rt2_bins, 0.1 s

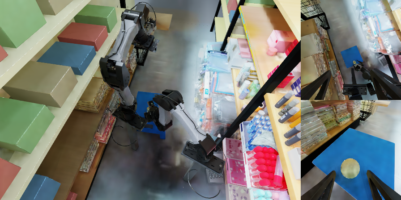R 194 202 312, 53 67 -52, 80 -60 3, 75. L 277 273 784, 50 -1 -87, 0 -100 2, 92. Camera -384 -143 1321, 53 31 -79, 52 -85 0

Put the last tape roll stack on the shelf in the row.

0 130 131 127 129 128 128 45 128 128 128 128 128 128 0
